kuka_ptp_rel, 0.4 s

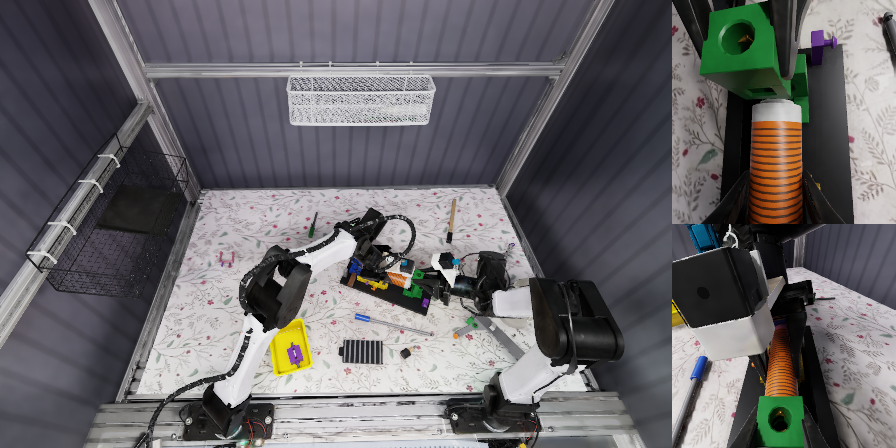R joints -5 95 28 29 -66 -37, 319 -175 92, 41 88 -25, 91 -42 1, 28. L joints -40 132 106 -40 31 72, 349 -105 54, -7 -61 -79, -88 40 -23, 37. Camera -123 62 872, 63 -1 -78, -2 -100 0

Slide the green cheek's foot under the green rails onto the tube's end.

R: PTP_REL {A1 1.23, A2 0.53, A3 0.09, A4 1.92, A5 0.96, A6 1.61}
R: GRIP(0.0)
L: PTP_REL {A1 0.00, A2 0.00, A3 0.00, A4 0.04, A5 0.00, A6 -0.12}
L: GRIP(0.0)
